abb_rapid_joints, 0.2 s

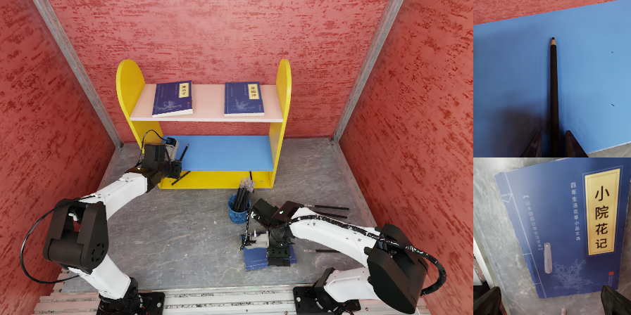R joints 46 77 46 -58 0 -40, 142 -159 71, 1 0 -100, 100 -6 1, 93. L joints -12 96 64 -8 2 2, 461 204 156, 74 -19 -65, -25 -97 -1, 23. Camera -125 -22 855, 66 -2 -75, -3 -100 0
T_ROB_R: MoveAbsJ [46.1,77.0,46.0,-58.4,-0.2,-40.5], vmax, fine, tool0;
T_ROB_R: g_MoveTo 92.6;
T_ROB_L: MoveAbsJ [-11.9,96.0,63.8,-7.9,1.8,2.0], vmax, fine, tool0;
T_ROB_L: g_MoveTo 22.9;

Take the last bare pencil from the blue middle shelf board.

T_ROB_R: MoveAbsJ [46.3,77.3,46.1,-59.0,0.0,-40.3], vmax, fine, tool0;
T_ROB_R: g_MoveTo 93.2;
T_ROB_L: MoveAbsJ [-11.9,96.5,64.3,-9.4,1.8,1.9], vmax, fine, tool0;
T_ROB_L: g_MoveTo 22.5;
